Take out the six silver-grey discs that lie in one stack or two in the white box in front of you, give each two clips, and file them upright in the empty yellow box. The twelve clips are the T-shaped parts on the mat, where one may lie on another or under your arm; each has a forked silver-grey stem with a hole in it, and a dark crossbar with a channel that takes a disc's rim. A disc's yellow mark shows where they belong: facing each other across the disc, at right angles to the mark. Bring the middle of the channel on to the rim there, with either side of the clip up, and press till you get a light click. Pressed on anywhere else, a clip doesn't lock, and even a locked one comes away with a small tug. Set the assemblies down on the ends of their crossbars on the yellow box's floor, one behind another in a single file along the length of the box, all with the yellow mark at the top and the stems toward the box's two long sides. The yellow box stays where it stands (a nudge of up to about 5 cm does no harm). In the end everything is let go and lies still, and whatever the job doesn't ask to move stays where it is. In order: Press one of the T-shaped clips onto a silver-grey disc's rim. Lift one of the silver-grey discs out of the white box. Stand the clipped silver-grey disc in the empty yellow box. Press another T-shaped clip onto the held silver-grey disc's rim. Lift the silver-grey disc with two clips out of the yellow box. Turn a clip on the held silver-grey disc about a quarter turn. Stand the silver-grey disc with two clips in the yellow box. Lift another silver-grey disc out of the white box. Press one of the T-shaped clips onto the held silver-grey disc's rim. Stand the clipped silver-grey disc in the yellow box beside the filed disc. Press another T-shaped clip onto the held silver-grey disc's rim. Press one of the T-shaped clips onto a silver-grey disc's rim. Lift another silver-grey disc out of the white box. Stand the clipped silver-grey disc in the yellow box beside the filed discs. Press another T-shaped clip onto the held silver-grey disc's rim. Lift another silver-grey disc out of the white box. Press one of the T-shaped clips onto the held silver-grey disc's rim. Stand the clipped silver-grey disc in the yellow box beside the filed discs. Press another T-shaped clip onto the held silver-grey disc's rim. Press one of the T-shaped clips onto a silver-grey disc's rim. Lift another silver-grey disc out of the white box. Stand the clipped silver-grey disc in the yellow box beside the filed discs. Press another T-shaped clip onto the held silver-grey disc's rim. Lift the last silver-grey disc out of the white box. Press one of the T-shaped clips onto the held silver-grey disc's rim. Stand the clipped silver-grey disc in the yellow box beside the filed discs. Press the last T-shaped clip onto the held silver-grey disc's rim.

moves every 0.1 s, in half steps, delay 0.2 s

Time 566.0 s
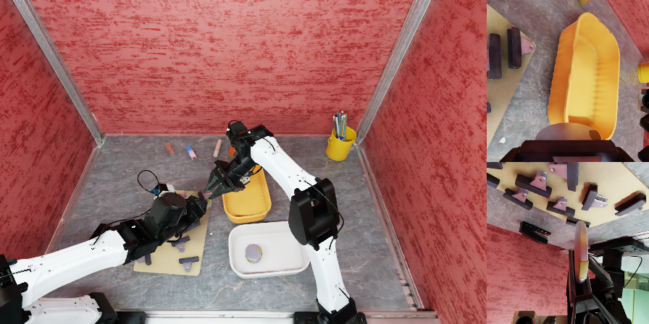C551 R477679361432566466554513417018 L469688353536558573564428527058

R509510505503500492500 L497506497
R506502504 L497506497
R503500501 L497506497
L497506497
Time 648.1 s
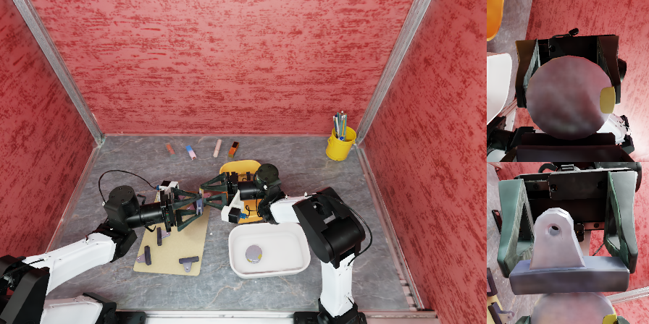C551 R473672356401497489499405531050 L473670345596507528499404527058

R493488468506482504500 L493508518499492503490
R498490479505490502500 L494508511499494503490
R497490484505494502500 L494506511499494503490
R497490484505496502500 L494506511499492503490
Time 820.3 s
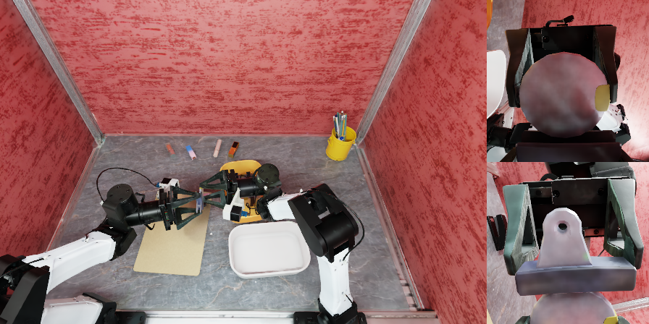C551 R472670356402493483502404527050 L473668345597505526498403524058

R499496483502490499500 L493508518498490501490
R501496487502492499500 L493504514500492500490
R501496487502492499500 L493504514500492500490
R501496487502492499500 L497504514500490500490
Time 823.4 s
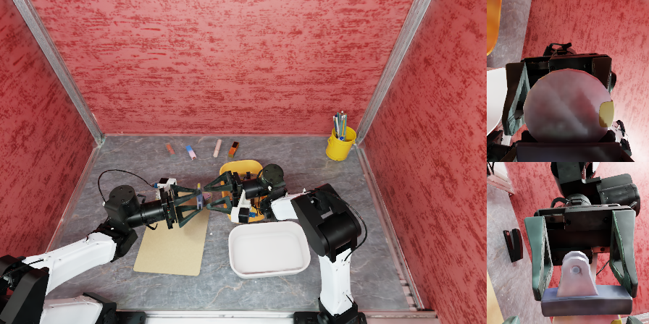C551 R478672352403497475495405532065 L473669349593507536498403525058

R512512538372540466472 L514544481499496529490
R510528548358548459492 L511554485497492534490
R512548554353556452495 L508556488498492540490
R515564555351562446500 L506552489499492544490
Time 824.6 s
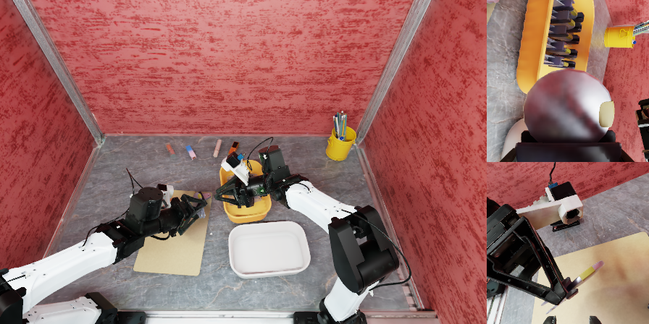C551 R483671357407536498515544589018 L471686351564551557545415526058

R523576512401552431500 L522536486502514545490
R513578514417546438500 L525532487502516540490
R501580508441534449500 L524524485501516528490
R493578505458526457500 L524518485500516520490
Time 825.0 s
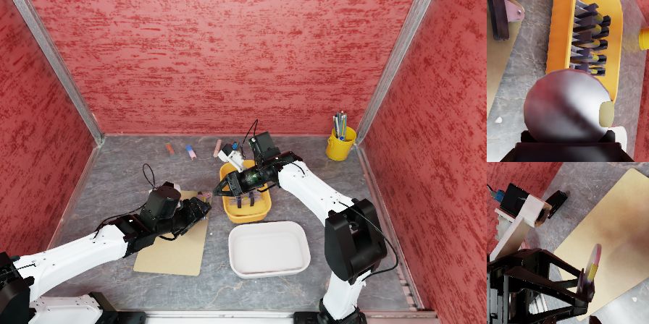C551 R482672359417556493544572554018 L472691351550564558566428523058

R495572504475518467500 L522512484498514510490
R498560510489514474500 L522508484495512504490
R506546519498512479500 L523506483496512500490
R512538523501512482500 L525504483495512498490
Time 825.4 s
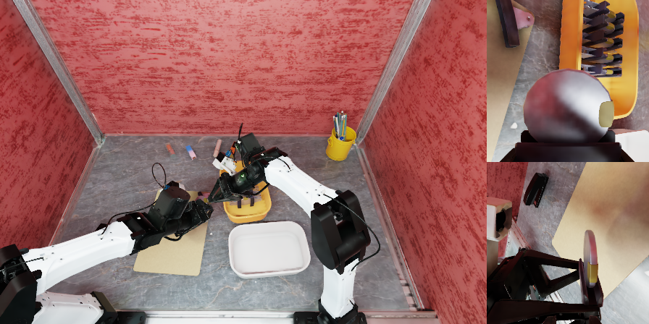C551 R478679357424564485556575534018 L472693351543569559574436520058

R514536527504510483500 L527504482494512496490
R514536527504510483500 L527504482494514496490
R515536526504508483500 L523504483493512494490
R515536524506508484500 L519502488494510496490
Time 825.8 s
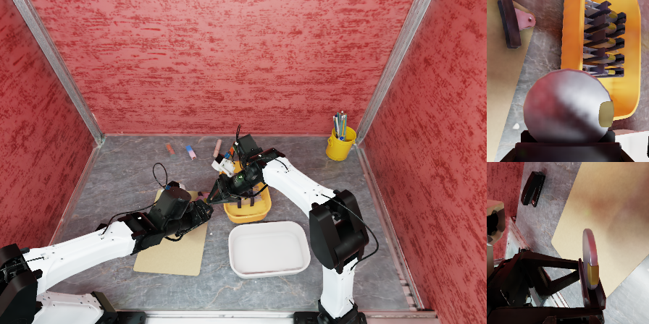C551 R477680356425564484558575531018 L473694351543569558575437519058

R512532523504508485500 L512500493497506497490
R512520519506506489500 L507498495
R508512514504504494500
R506504508
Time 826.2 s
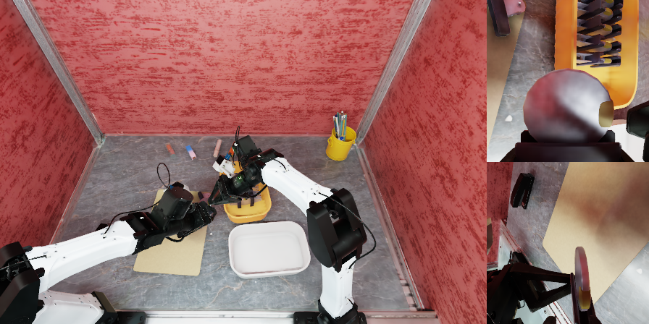C551 R478683358428568486562572531018 L475694350546570555575436517058

R502500504
hold
hold
hold
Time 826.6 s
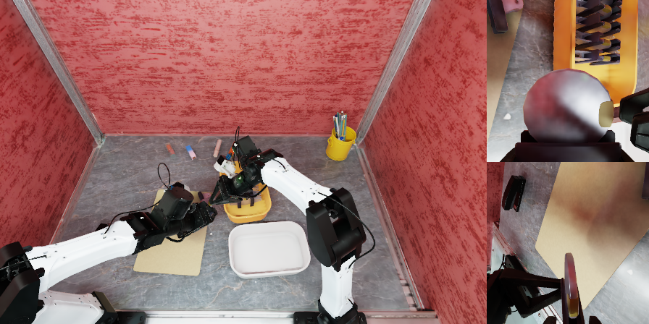C551 R479684359430570488564570531018 L475694349547570554575436517058

R498498501500500500500 L503496501501500497490
R496500502 L505492502
R496500500499502498500 L511488504504502494490
R496502500 L517482504505504491490
R496502502501504497500 L519480505507504491490
R496502502 L518478507507504491490
R496502500 L516480506507502491490
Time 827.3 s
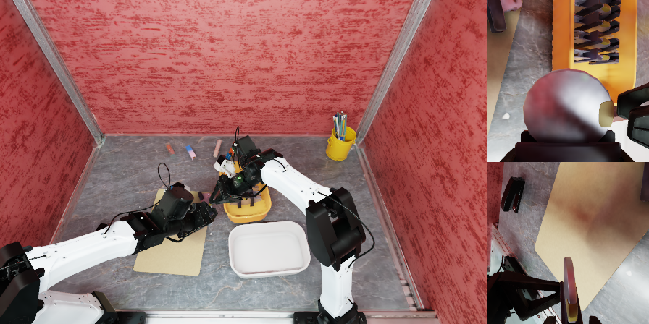C551 R479685359430570489565570531018 L476694349548570554575436517058

R497502497 L511482506506500493490
R498502494 L509484507504500494490
R498502494 L507486506504500494490
R497502493 L508486508504500494490
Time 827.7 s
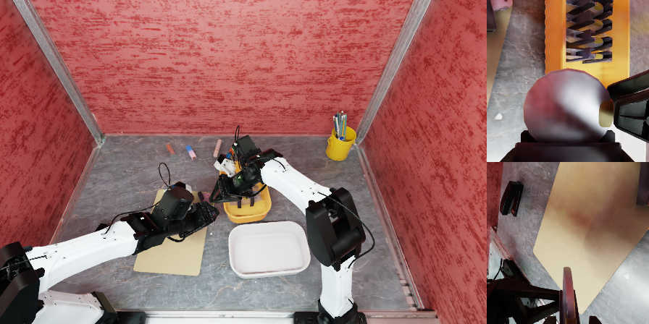C551 R479685360430571490565569531018 L477693349549568554574434515058

R498502494 L508486508504500494490
R498500494 L505488507504500494490
L504490505
L502494504
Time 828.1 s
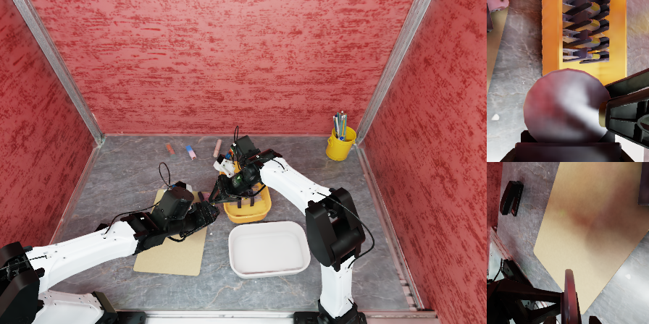C551 R478685360430571490566569530018 L478692349550567554573433514058

L501496502
hold
hold
hold
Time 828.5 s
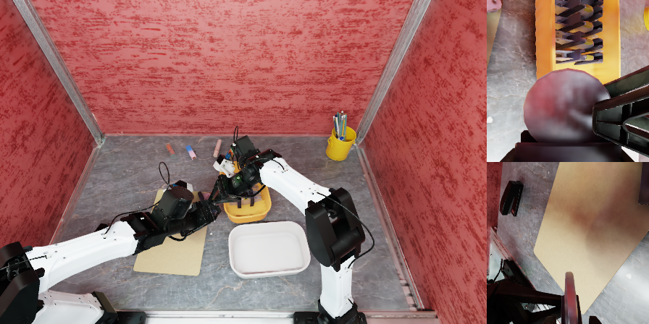C551 R478685360430571490566569530018 L478691350552566555572432513058

R503500497 L497500499498498501490
R502500495500496500500 L494502502499496503490
R502500495 L494502502
R502498495 L494502502
R501498497500498500482 L494502501
R501498497500498500482 L494504501
R501498497500498500493 L494504501
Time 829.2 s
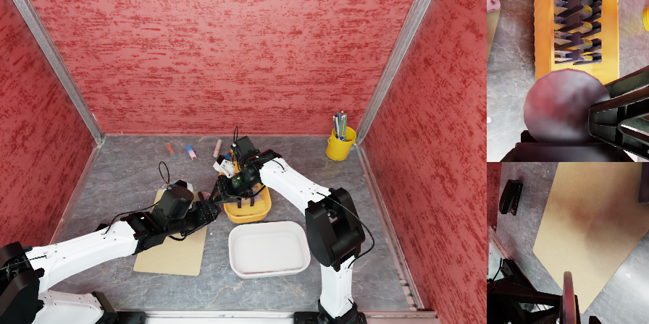C551 R478685360430571490566569530013 L479691350552565555572432513058

R501498497500498500493 L494504501
R501498497500498500493 L494504501
L494504501
L494504502
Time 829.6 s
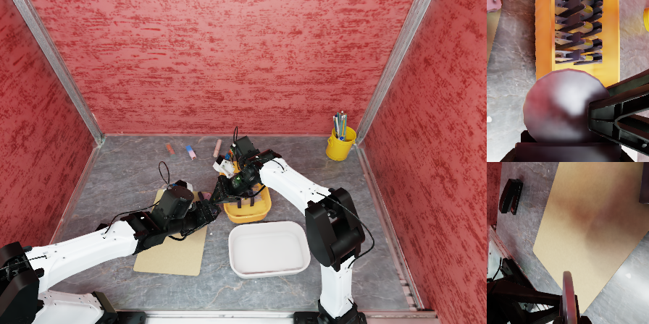C551 R478685359430571490565569531007 L479691350552566555572432514058

L494504502501498502514
L496502502501498502513
L496502502501498502511
R499496503
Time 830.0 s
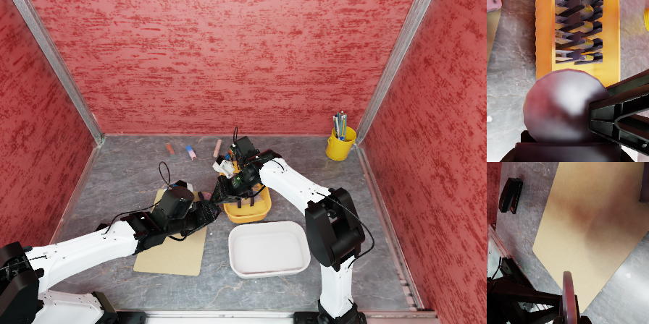C551 R478685359431571489566569531007 L478691350551566556572432514064

R498494505 L503502497
R498494505 L503500497
R498494505 L493484483499504498500
R498494505 L480468469499506498500
R498494505 L460462478504522520500
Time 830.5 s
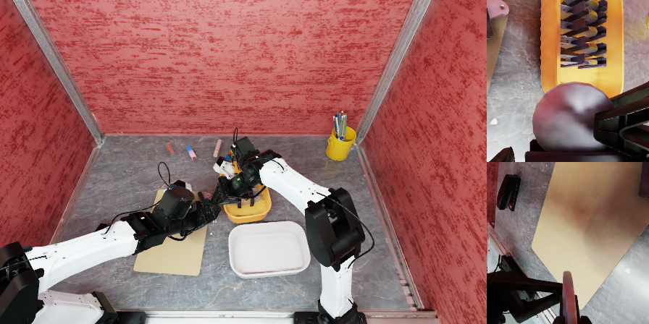C551 R479686358431572488566569531007 L477691350549566556573433515070

R495496504 L446472491509540546500
R520502522493512503493 L439514515504564576509
R544510538484524503493 L439554524498584597509
R574516560467540503493 L455598543491606606506
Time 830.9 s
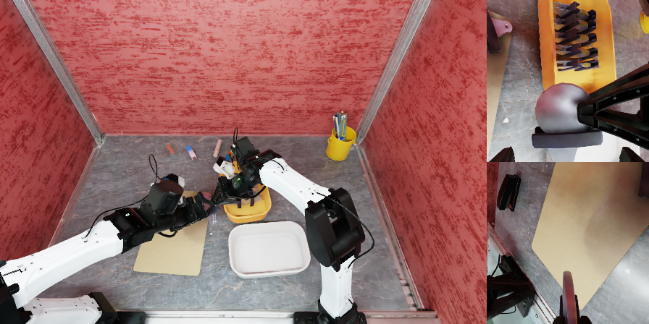C551 R479685359431571488566569531007 L471682351547567557579439506071

R595522575453552503493 L469622555487624608500
R594520573441558506493 L485624567481632593500
R585516566434560509493 L493616575477634577500
R575512557435556511493 L493600570475624559500
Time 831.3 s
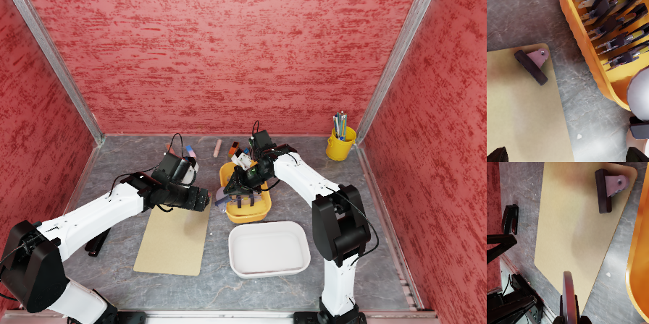C551 R490685370428569496568572509007 L464691365530587539593483468078

R571510554440552513493 L489590561471614545500
R556512539452540510493 L488568533472586532500
R540518522462528508493 L491552515476564519500
R517516504472514506493 L492538486479540511500
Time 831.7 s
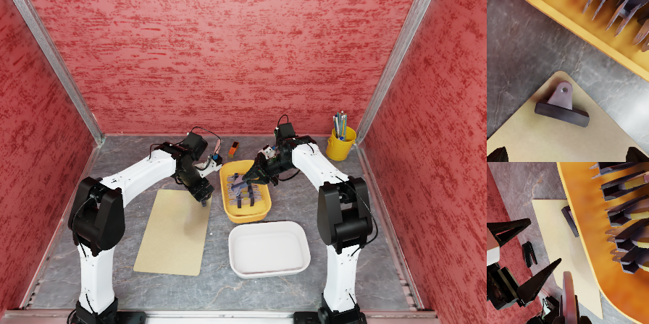C551 R504686383424565502562573472007 L465704384518596520565504424078

R502512495480506504493 L495530474481526506500
R496512491484502503493 L496528471482514503500
R496512491486502502493 L499528477483508501500
R496514491487502501493 L502528480485506500500
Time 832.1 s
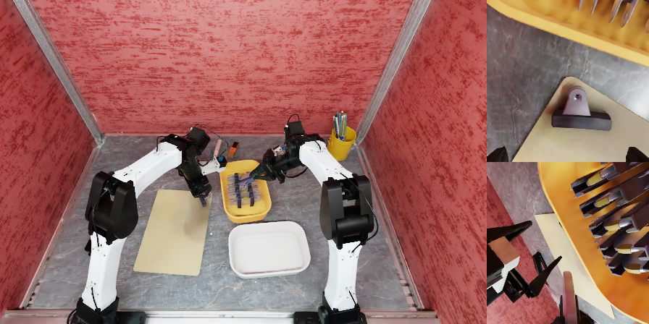C551 R509686386423564503558571460007 L464706387514598513549505413078

R497514493488502503493 L503528481487504499500
R497514493490500502493 L501528482487504499500
R497512493492500501493 L501518487491502499500
R499508494 L499510492493500499500
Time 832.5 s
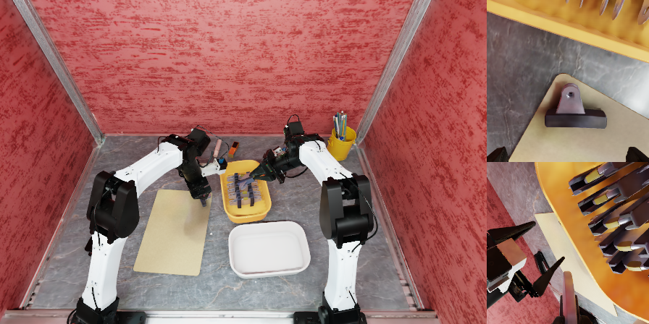C551 R509687386423563502557571457007 L464707386514599510546502411078

L498504496
hold
hold
hold
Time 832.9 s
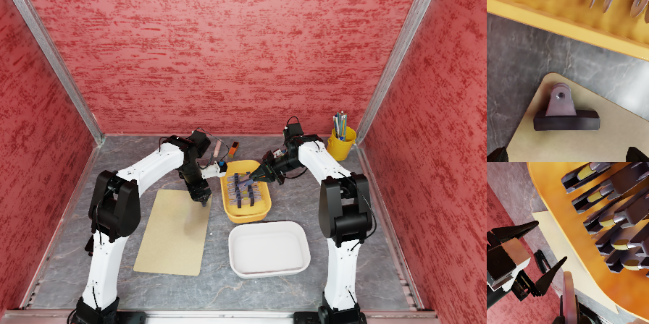C551 R509688385422563500556570455007 L464709385515599506546498411078

hold
L503518497
L503538492
L506554493
L509558496
L514546512
L515540515506500498500
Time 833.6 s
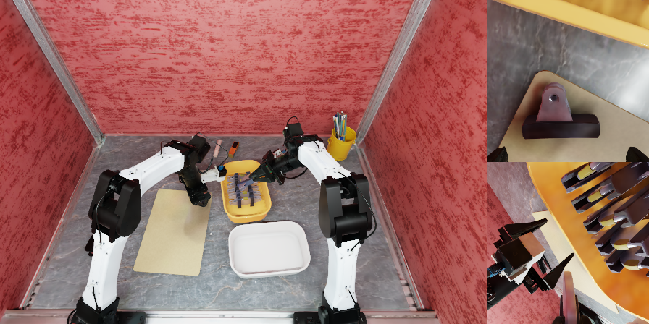C551 R509688385422563500556569455007 L463715383514599504546497411078

L513530516
L512522512
L509514507
L509506505
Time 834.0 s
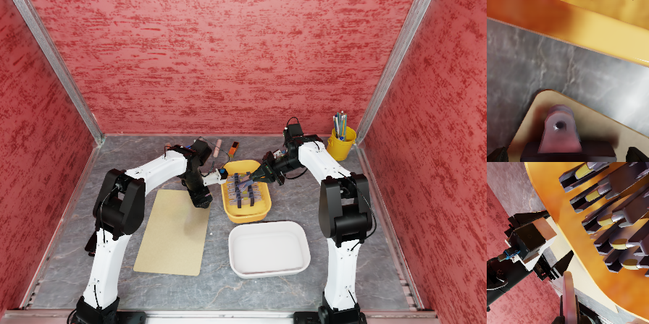C551 R509688385422563500556569455007 L464720385514599505546498411078

L508500503
L506500504
L508500503
L507500501
L505500502
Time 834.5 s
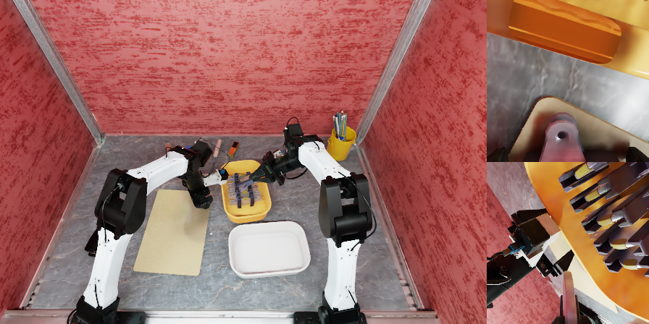C551 R509689385422563500556569455007 L464722385515599505546498411078

L504500500
hold
hold
hold
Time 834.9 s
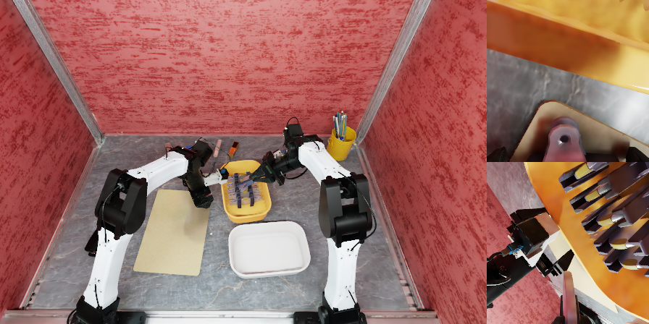C551 R509689385422563500556569455007 L465722386515599506546498411078

hold
hold
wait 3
L497500499500500500460
L497500499500500500460
